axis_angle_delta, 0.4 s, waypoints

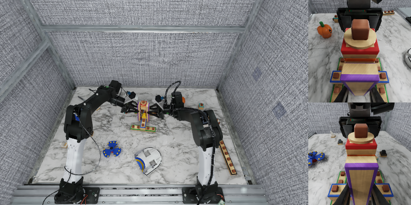R 430 -38 126, 11 97 -21, 99 -12 -1, 31. L 439 36 127, -11 -87 -47, -99 12 0, 31. Camera -128 -60 869, 64 -1 -77, 0 -100 1

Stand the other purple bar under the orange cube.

right position: -0.4 0.4 -0.6; rotation: -0.25 0.80 0.55 1.6; gripper: 0.0
left position: -0.4 -0.2 -0.4; rotation: 1.00 0.05 -0.05 4.6; gripper: 0.0
